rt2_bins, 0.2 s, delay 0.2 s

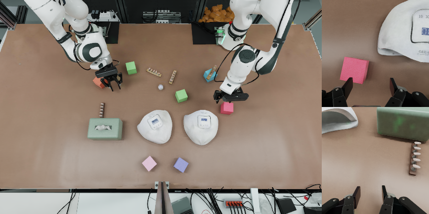R 400 -291 59, 55 19 -82, 29 -96 -3, 46. L 511 376 113, 23 1 -97, 3 -100 -1, 74. Camera 872 2 1065, -32 0 -95, 0 100 0

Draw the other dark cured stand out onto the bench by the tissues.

0 112 146 129 126 131 146 124 128 115 126 130 111 129 44
